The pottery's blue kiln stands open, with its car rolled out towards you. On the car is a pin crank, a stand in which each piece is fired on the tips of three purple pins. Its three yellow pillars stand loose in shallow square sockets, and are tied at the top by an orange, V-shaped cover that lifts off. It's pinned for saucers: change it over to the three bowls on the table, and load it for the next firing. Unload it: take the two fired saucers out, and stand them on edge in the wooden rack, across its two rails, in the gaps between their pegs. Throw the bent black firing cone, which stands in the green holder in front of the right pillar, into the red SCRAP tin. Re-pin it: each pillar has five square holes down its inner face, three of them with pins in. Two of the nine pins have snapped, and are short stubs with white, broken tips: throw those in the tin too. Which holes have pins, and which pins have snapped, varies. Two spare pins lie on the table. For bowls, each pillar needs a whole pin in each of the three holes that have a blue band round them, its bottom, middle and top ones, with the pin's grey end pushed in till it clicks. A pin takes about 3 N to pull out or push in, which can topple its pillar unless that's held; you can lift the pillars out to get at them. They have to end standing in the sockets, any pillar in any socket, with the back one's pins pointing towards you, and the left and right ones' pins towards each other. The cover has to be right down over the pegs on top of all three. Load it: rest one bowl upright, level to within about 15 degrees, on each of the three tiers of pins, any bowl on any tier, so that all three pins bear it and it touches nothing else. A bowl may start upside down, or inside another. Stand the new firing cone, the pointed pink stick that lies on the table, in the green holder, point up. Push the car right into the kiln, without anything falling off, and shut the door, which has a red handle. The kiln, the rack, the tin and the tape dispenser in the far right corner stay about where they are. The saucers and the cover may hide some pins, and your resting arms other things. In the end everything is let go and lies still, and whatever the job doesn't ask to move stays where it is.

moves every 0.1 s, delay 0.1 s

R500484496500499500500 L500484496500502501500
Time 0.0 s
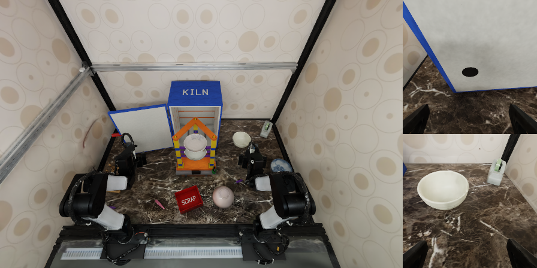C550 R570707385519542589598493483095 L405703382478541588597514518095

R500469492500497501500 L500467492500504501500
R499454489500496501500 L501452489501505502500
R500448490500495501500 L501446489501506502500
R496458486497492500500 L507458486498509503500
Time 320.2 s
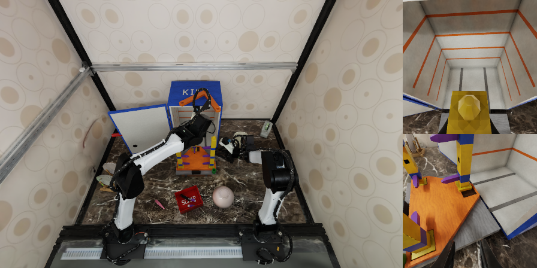C550 R521706387415540534538501593029 L493662400494549587599510501022

L505502497500501500490
L505503497
L505504497499501499490
L505505498
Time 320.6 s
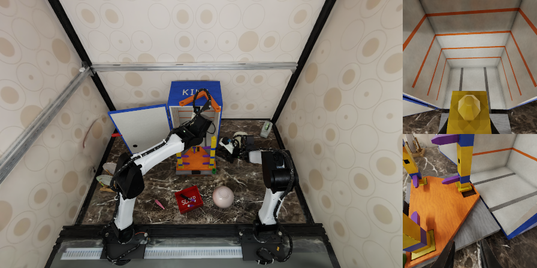C550 R521706387415540534538501593029 L493663400493549587599511502022

L505506498
L505506498
L506506499
L506506499
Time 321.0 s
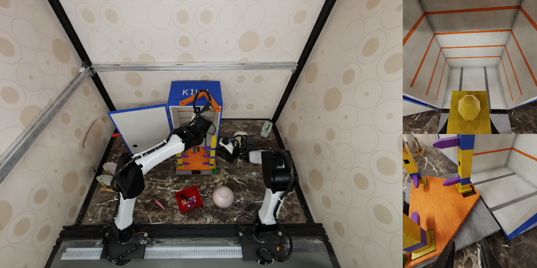C550 R521706387415540534538501593029 L493664400493549587599511502022

L506506500
L507507500
L507507501
L508507501499501499490
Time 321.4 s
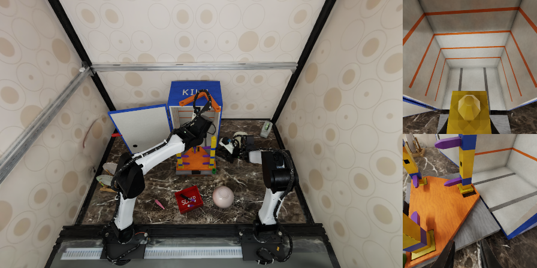C550 R521706387415540534538501593029 L494664400493548587599510502022

L508508502
L509508502
L509508502
L509509502498502498490
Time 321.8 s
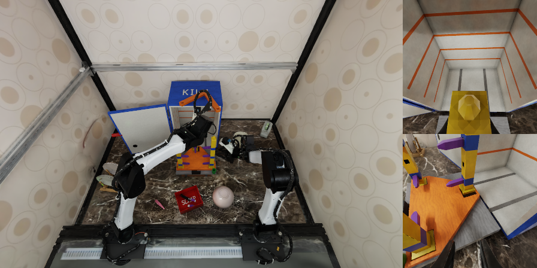C550 R521706387415540534538501593029 L494664401493547588599510502022

L509509503499502498490
L508509503499501498490
L508509503499501497490
L508509503499501497490
L508509503499501497490
L508509503499501497490
L508509503498501497490
L508509503499501497490
L508509502499501497490
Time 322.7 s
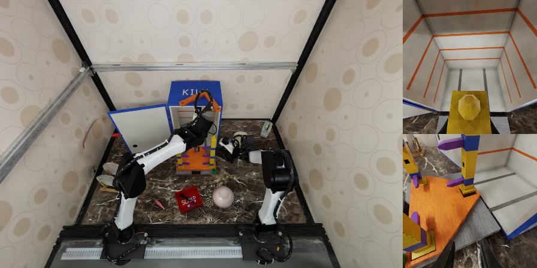C550 R521706387415540534538501593029 L495664401493547588599511502022

L508509502498501497490
L507509502498501497490
L507508502498501497490
L508508502498501497490
L508508502498501496490
L508507502498502496490
L508507502498502496490
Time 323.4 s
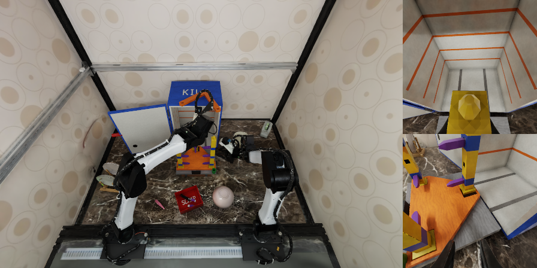C550 R521706387415540534538501593029 L495664401493547588599512502022

L509507501498502495490
L510506501498502495490
L510506501498502495490
L510506501498502495490
L511506501498502495490
L510506501498502495490
L510505502498502494490
L509505502498501494490
L510506501498502494490
L510505501498502494490
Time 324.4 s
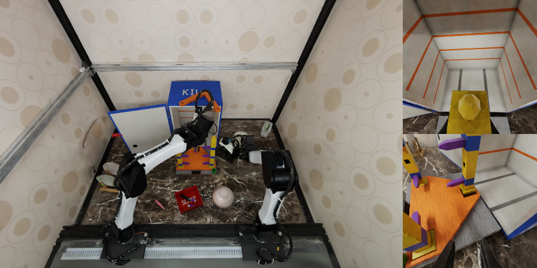C550 R521706387415540534538501593029 L495664401493548588599512502022

L510506501498502494490
L510506501498502494490
L510505501498502494490
L510506501498502494490
L510506501498502494490
L510506501498502494490
L510506501498502494490
L510506501498502494490
L508502500498501494490
L506499500498501495490
L505497499498501495490
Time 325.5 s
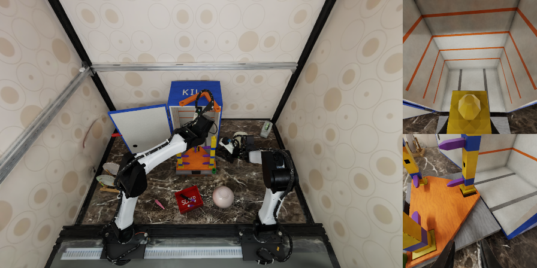C550 R521706387415540534538501593029 L495664401493548588599512502022

L504494498498501494490
L503493496499501495490
L502492495499502496490
L499491494
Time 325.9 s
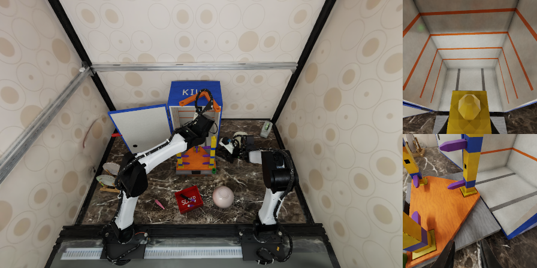C550 R521706387415540534538501593029 L496664401494548587600509502022

L497490493499502499490
L496491491499502500490
L495490490
L495489490
L495487490
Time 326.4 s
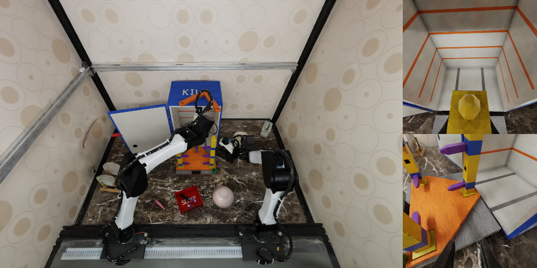C550 R521706387415540534538501593029 L496665401494549587600509502022

L494487491
L495487490
L495487490
L494487491
L494486491
L495487490
L495487490
L495487490
L495487490
L494487491
L495487491
L496488491
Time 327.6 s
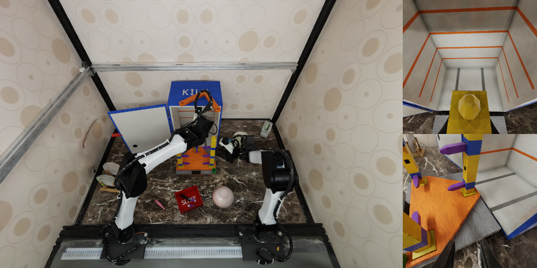C550 R521706387415540534538501593029 L496665401494548587600509502022

L496489492
L496490492
L497492493
L497492494
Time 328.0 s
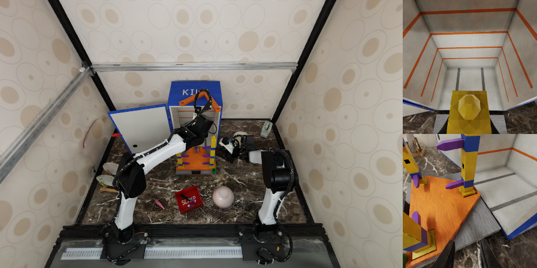C550 R521706387415540534538501593029 L495664401495549587600508501022

L498492495
L498492495
L498492495
L498492495
L498492495
L498492495
L498492496
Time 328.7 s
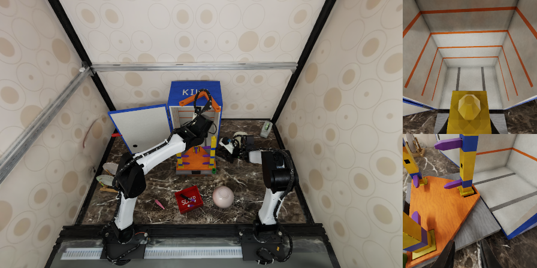C550 R521706387415540534538501593029 L495664400495550587600509501022

L499492497
L501494499
L501496500
L502498501
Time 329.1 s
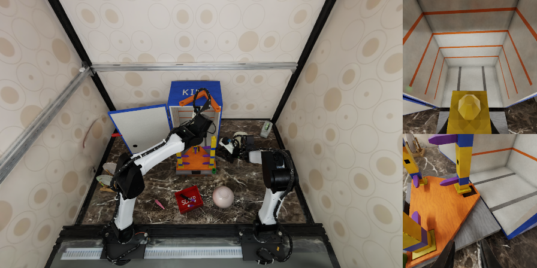C550 R521706387415540534538501593029 L494662399495550586600509500022

L503499502
L504501502
L505501504502500499490
L506503505
L507504506503500499490
L508505506503500498490
L509506507503500498490
L509507508503500498490
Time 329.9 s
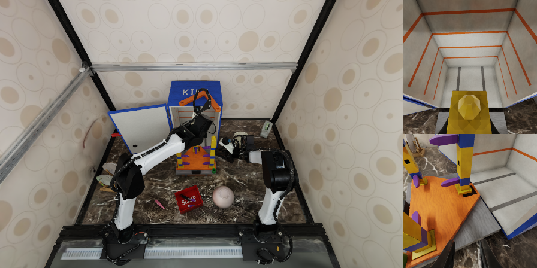C550 R521706387415540534538501593029 L495662399495550587600508500022

L509508508503500498490
L510510508503500499490
L508511508
L508510507
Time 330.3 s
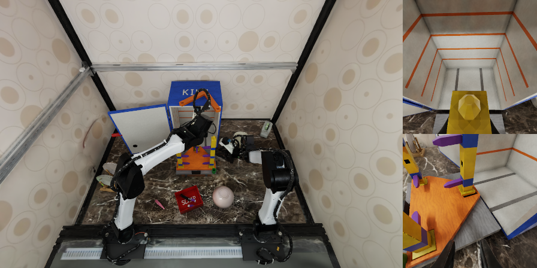C550 R521706387415540534538501593029 L495662400496548588600507500022

L507511507
L506512506
L506512506
L506512506
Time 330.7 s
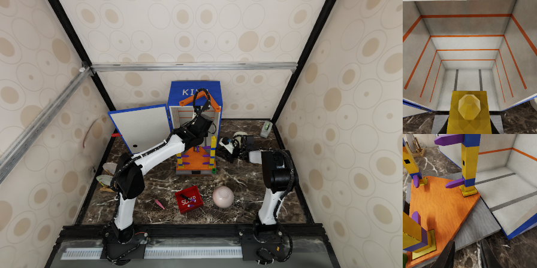C550 R521706387415540534538501593029 L496662400497548588600506500022

L506511506
L506511506
L506511506
L506511506
L506511506
L506511506
L504510504
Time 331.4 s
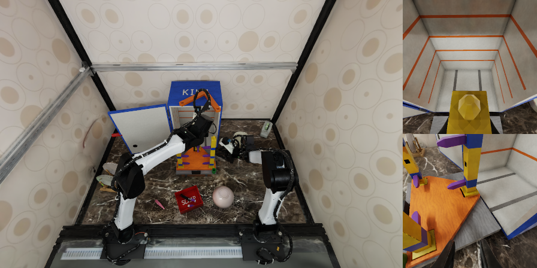C550 R521706387415540534538501593029 L496663401497547588600506500022

L502505502
L500505502
L500505502
L500505502
L500505502
L499505502
L499505501
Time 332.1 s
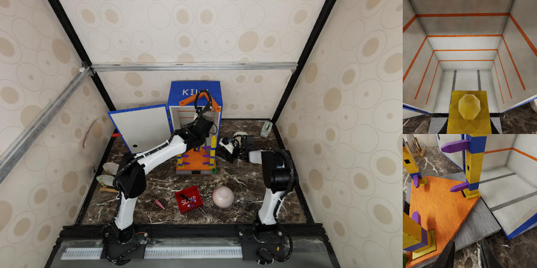C550 R521706387415540534538501593029 L497663401497546589600506500022

L499505501
L499505501
L499505501
L499505501
L499505501
L500501500
L501497499
L500494498
L499492497
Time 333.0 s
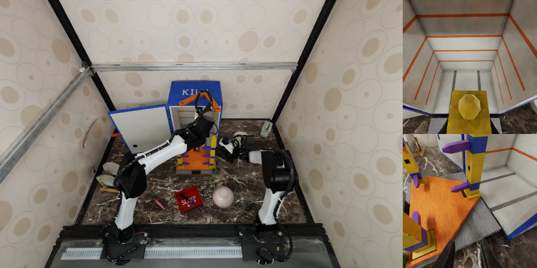C550 R521706387415540534538501593029 L498664401497546589600506500022

L495492495498499501490
L493492494498500502490
L493492494
L491492494498500502490
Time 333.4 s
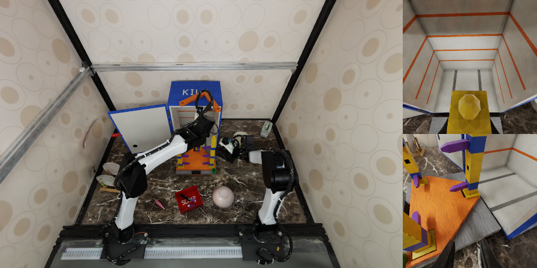C550 R521706387415540534538501593029 L498663401496547588600507500022

L488493492497500502490
L487493491497500503490
L487493491497500503490
L486493492497500503490
L487493491497500503490
L487493492497500503490
L487493492497500503490
L487493492497500503490
L487493492497500503490
L487493492497500503490
L488494493497500502490
L493494496
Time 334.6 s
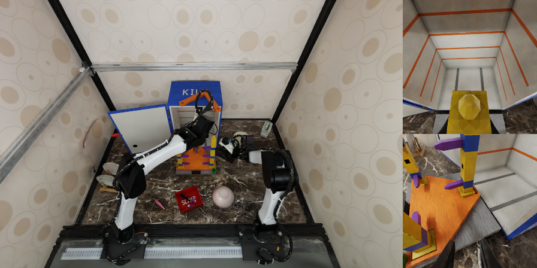C550 R521706387415540534538501593029 L496664399495549587599510500022

L499492499
L501492501502500497490
L501492501502500497490
L501492501502500497490
L501492501502500497490
L501492501502500497490
L501492501502500497490
L501492501502500497490
L501492501502500497490
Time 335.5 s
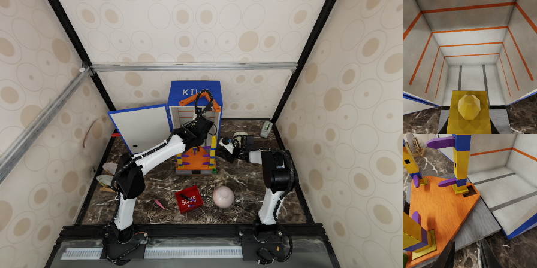C550 R521706387415540534538501593029 L495664398494550586599512500022

L502493502502500497490
L502495502
L502497502
L502498502
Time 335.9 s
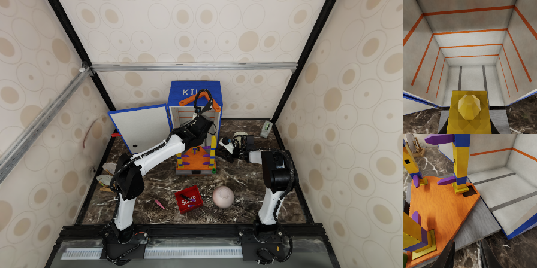C550 R521706387415540534538501593029 L494662398494550586599512500022

L503498502
L503497502
L503497502
L503497503
L503499503
L503502503
L503504504
L503505504
L503504504502500497490
L504505505
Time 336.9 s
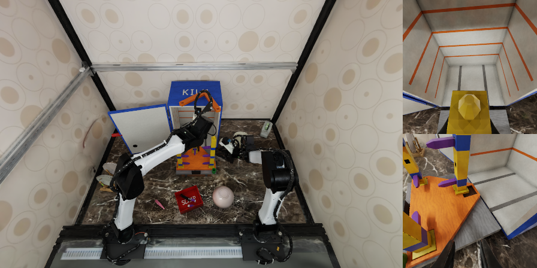C550 R521706387415540534538501593029 L494664398495550587599511500022

L504505505
L505506506
L505506507
L506507508
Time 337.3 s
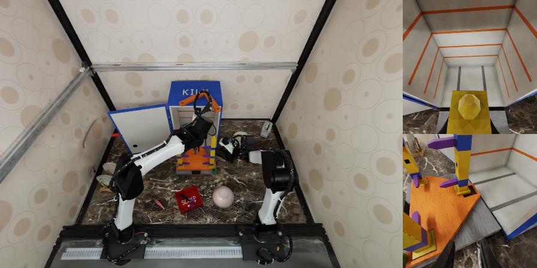C550 R521706387415540534538501593029 L495663398495549587599510500022

L507507508
L507508509
L508508510
L509508511
L509509512501500498490
L510510512
L509511511
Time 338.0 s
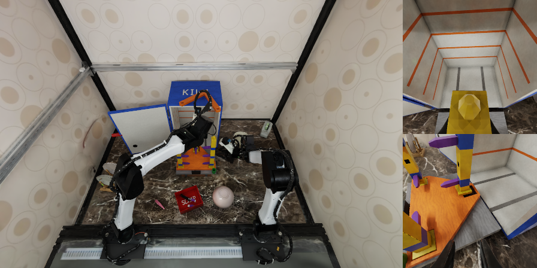C550 R521706387415540534538501593029 L495663399496548587600509500022

L509512510
L508511510
L508509510
L508509509
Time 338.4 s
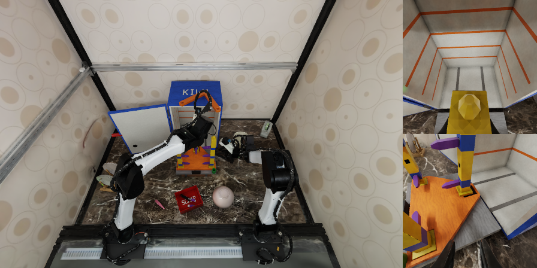C550 R521706387415540534538501593029 L495663399496549587600509500022

L508509509
L508509509
L508509509
L508509509
L508509509
L506509508
L504508505
L504508503
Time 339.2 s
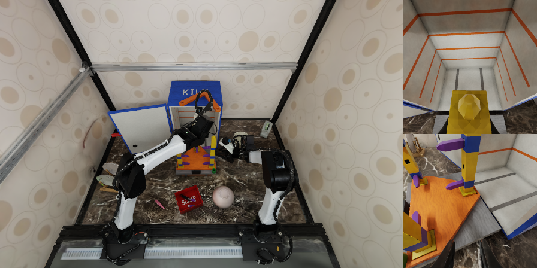C550 R521706387415540534538501593029 L496664400496548588600509500022

L504508502
L504508502
L504508502
L504508502
L504508502
L504508502
L503504500
L502502499
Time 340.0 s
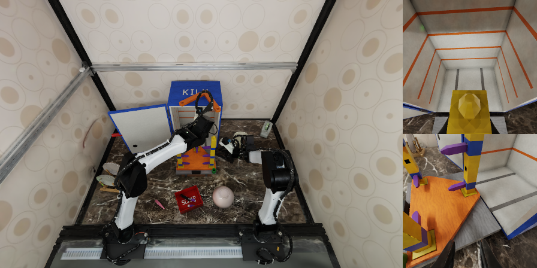C550 R521706387415540534538501593029 L496665401495548588600510500022

L502502500
L502502499
L502502499
L503502499
L501502497500500498490
L499502495502500497490
L497502494503500496490
L494502492503500495490
L494502492503500495490
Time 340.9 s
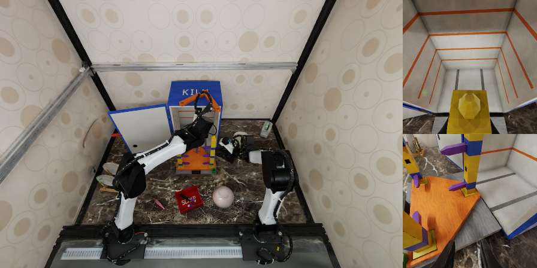C550 R521706387415540534538501593029 L496665401496546589600508501022

L494502492503500496490
L496501493502500497526
L497501495501500498526
L497501496500500499522
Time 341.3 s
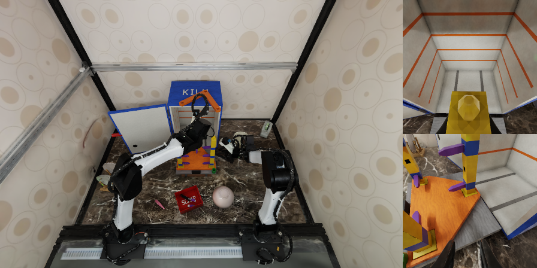C550 R521706387415540534538501593029 L494665400497544590600505501024

L496502494
L495505493
L494506493497501502500
L494506493497501503500
